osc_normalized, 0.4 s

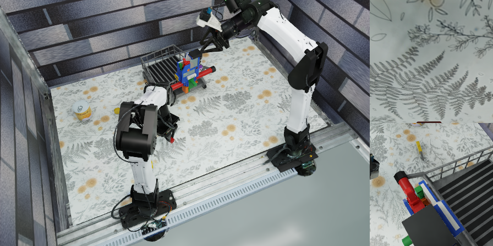R 384 -70 323, 27 74 -62, 92 -38 -5, 48. L 217 139 62, -16 -10 -98, 47 -88 2, 16. Camera -344 303 955, 55 -22 -81, -38 -92 0

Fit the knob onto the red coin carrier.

[0.000, 0.000, 0.000, 0.000, 0.000, 0.000, -0.01, 0.146, -0.124, 0.226, 0.154, -0.360, -0.151, 0.75]
